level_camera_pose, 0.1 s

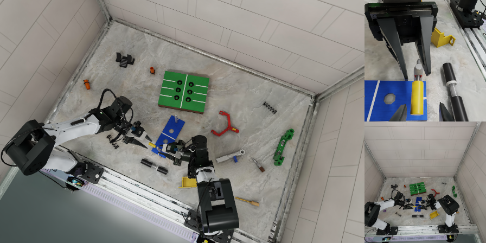R -86 927 125, -94 24 22, -22 1 -97, 28. L -146 909 150, 77 42 -48, -50 -8 -87, 33. Camera 1012, 0 97 26, 100 0 0
R479732281406524522478501403028 L464727287577542452450492413033

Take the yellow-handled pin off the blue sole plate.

R476734282406526523476500403028 L466727288578543455452497413034
